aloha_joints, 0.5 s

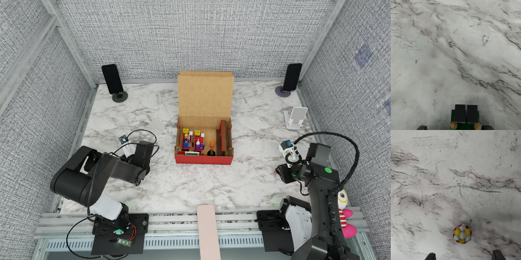R joints -23 41 26 -50 -18 -34, 178 -323 70, 49 12 -86, 25 -97 0, 41. L joints -22 90 17 23 -45 -39, 297 314 14, 68 49 -54, 57 -82 -2, 42. Camera -144 30 856, 55 -1 -84, -2 -100 0
[-0.381, 1.579, 0.296, 0.404, -0.784, -0.683, 0.42, -0.401, 0.721, 0.449, -0.866, -0.321, -0.588, 0.41]

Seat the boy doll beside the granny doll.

[-0.379, 1.579, 0.299, 0.417, -0.745, -0.666, 0.33, -0.401, 0.721, 0.449, -0.866, -0.321, -0.588, 0.42]
